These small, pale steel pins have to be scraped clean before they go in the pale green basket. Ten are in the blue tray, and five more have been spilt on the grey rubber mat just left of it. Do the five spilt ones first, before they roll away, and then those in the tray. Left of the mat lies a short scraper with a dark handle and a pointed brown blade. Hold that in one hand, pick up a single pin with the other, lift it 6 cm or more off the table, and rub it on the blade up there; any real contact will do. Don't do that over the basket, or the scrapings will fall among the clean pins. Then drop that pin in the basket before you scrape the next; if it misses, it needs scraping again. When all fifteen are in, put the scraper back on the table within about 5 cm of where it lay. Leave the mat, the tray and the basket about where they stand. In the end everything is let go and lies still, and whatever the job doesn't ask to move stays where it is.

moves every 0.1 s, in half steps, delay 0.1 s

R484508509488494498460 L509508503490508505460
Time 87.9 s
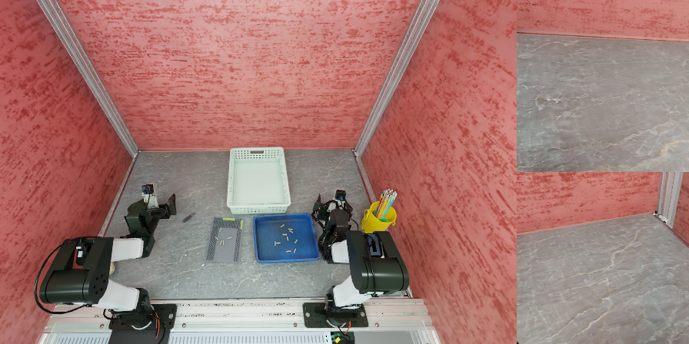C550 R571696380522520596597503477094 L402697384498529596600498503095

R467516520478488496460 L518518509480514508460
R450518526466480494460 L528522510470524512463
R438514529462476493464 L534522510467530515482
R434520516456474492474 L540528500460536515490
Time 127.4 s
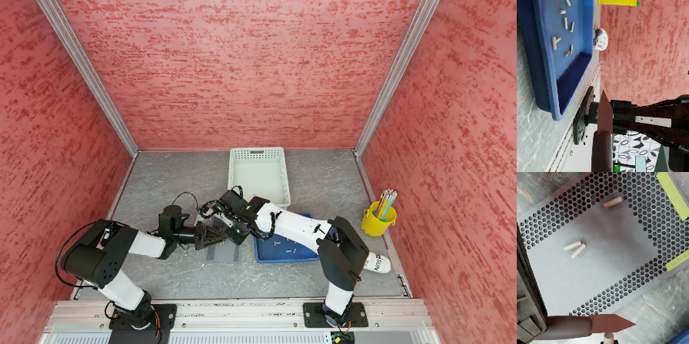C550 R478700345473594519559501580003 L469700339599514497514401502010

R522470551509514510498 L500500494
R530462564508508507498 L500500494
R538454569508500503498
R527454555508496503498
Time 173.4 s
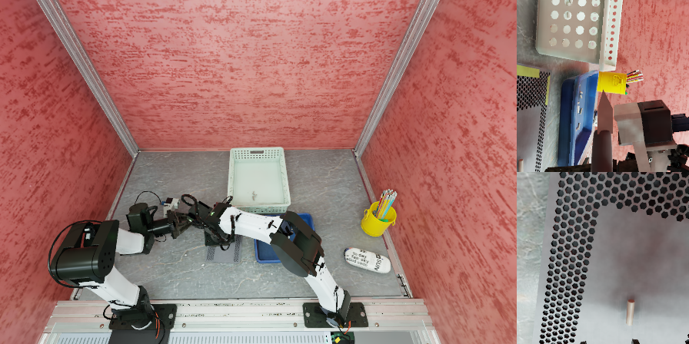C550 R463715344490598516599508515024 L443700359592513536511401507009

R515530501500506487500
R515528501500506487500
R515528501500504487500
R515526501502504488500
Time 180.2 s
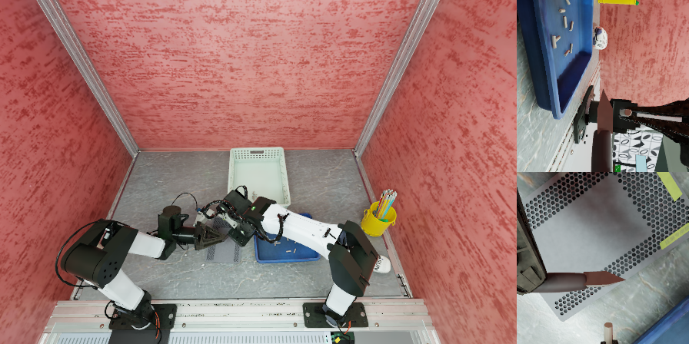C550 R482696342474595519561500579003 L469700339599513496513401501009

R495514496 L504498495
R495510496 L503498497
R494508498 L503498497
R496510499 L503498497
R496510499 L503498497
R497510497 L503498497
R497510497 L503498499
R497510497 L501498498
R497510497 L501496498
R497510497 L503496499
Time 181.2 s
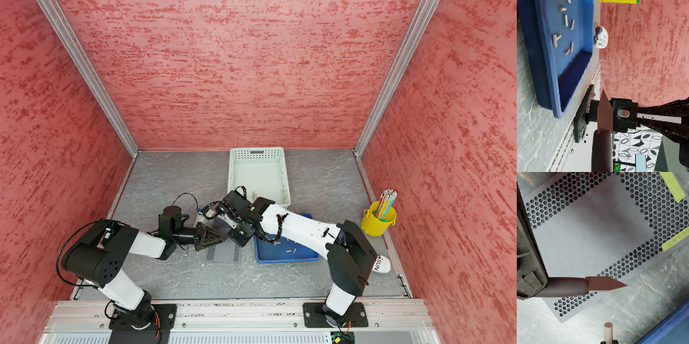C550 R482697342474595519560500580003 L469700339599513496513401501009

R497510497 L503496499
R497508497 L503496499
R498504499 L501496498
L501496498
L503496499
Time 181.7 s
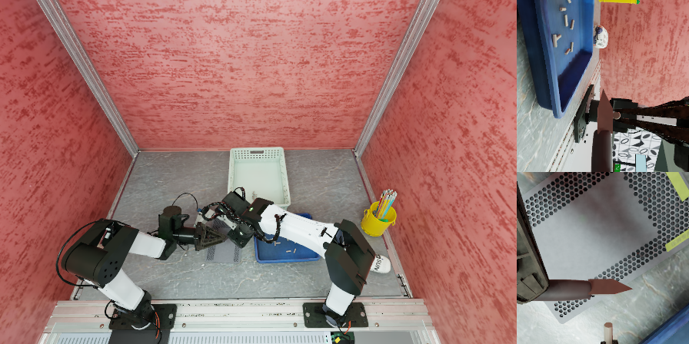C550 R481698342475595518559500581003 L469700339599513496513401501009

L503496499
R496506501 L503496499
R494512504 L501496498
R492516504498500499498 L501496498
R494518504 L503496499
R483506511502500505498 L501496498
R473492520507500511498 L503496499
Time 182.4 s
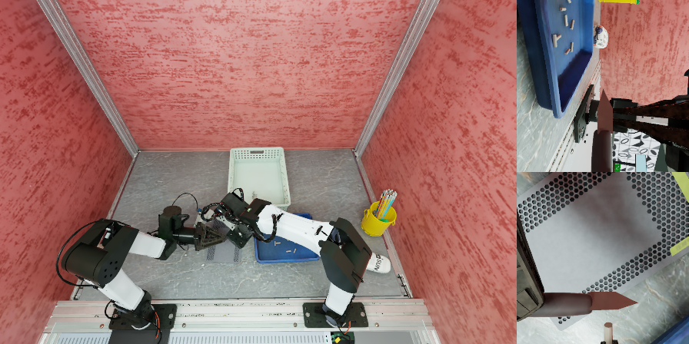C550 R480701342476595517559500581003 L469700339599513496513401501009

R471486521510500514498 L501496498
R471484521510500514498 L501496498
R473484522510500512498 L501496498
R473484522510500514498 L503496499
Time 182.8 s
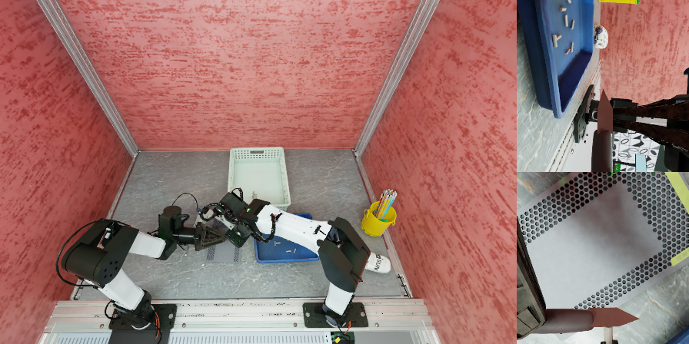C550 R479701343474595519559500581003 L469700339599513496513401501009

R474484525510502514498 L501496498
R474484525510502514498 L503496499
R477480528510502514498 L503496499
R479476528512502515498 L503496499
R481472529512504515498 L501496498
R486470531512504515498 L501496498
R495468537510508514498 L501494496
R505468540510510512498 L501494496
R513466547511512510498 L501496496
R524466551512516509498 L502496494
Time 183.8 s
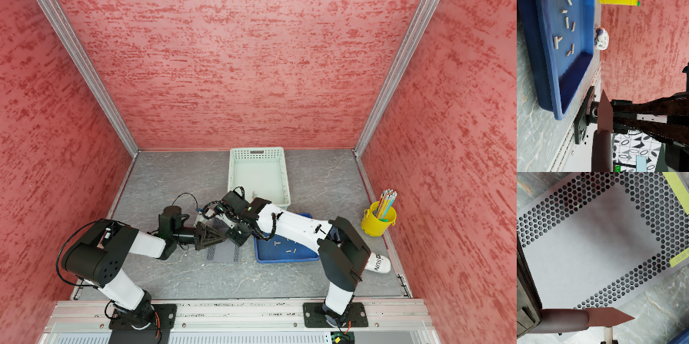C550 R479701344473595518560502580003 L469700339599514497514401501009

R532460565512512509498 L502496494
R540456570509508505498 L501496496
R539452580510502502498 L501496496
R535450585509496499498 L501496496
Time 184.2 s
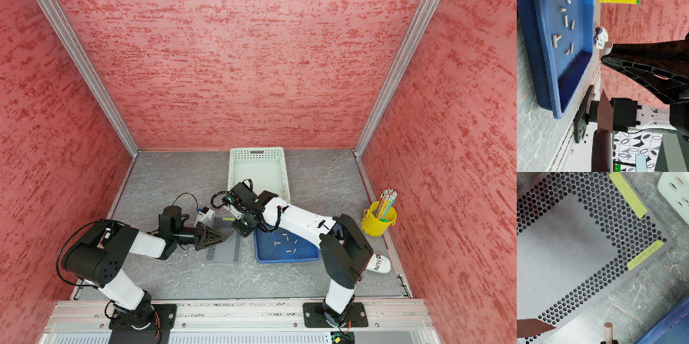C550 R485699354473594522565501576003 L469700339599513496513401501009

R529464577506492496498 L501496496
R529484572502492490498 L501496496
R529496572500490487498 L501496496
R524494575500490487498
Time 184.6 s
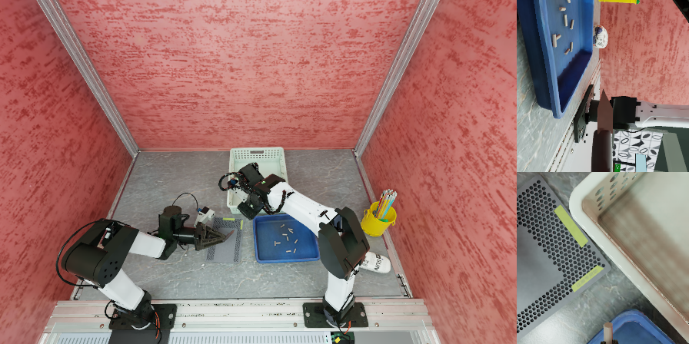C550 R489695368474593526564497577003 L469700339599513496513401501009

R525498577502490490498
R527504578500492489498
R526510574500492489498
R528524570500492489498
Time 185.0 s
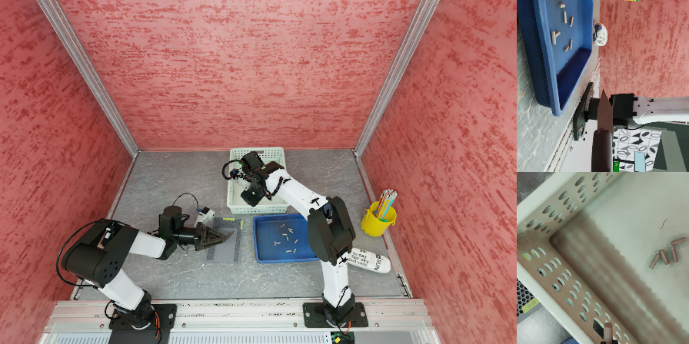C550 R492696381477594526561493579003 L469700338599513495513401502009

R528538563500492487498
R527542559500492487498
R526548558502492488498
R527550559504494489498
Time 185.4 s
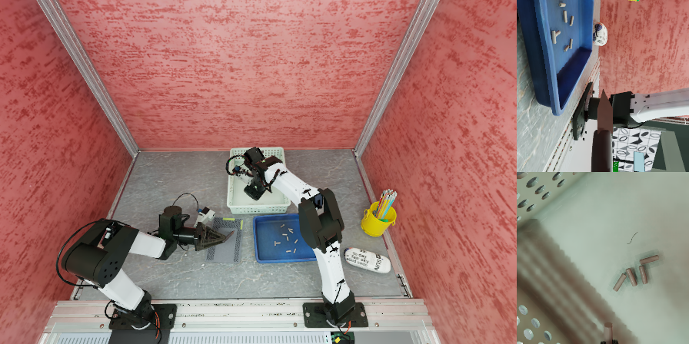C550 R495704391481595524557491581003 L469700338599513495513401502009

R525542554505494491498
R520536556509496493498
R518530556509496493498
R513514545510498495522
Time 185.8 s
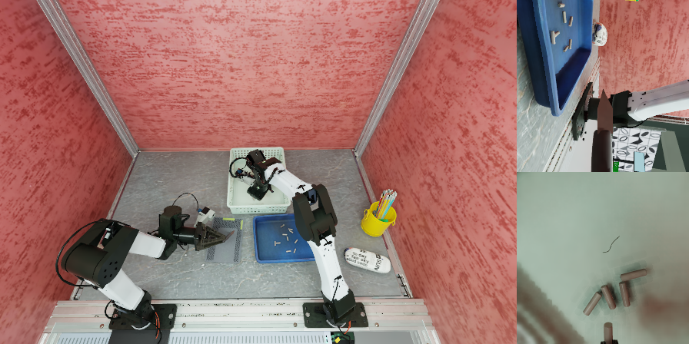C550 R498714397485596522554489584003 L469700338599513495513401502009

R509500533508500496522
R509490522507502498515
R508486520506502500500
R509488516
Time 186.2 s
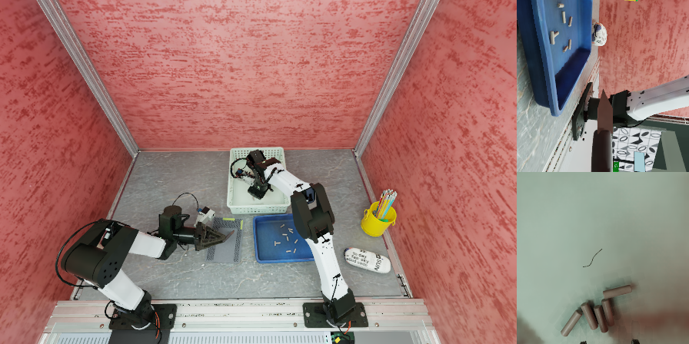C550 R498716399485596524552487584024 L469700338599513495513401502009

R510488514
R514472503
R518454492
R527424472499496496500
R535392451498490493500
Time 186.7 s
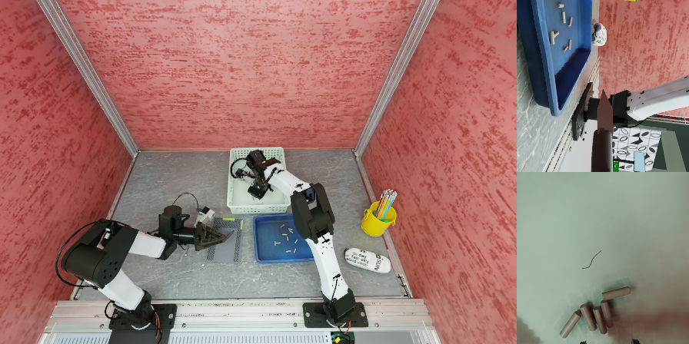C550 R498716399485596523552487585024 L469700338599513495513401502009

R543366430497482490500
R546358415495478490500
R548390403493478489500
R551428395490480488500
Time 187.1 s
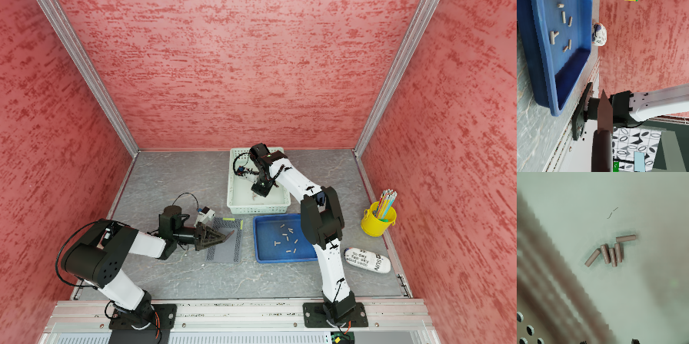C550 R502700391486597522544486589024 L469700338599513495513401502009

R551460395488482487500
R545482399488482487500
R540492402491482488500
R539494406493482491500
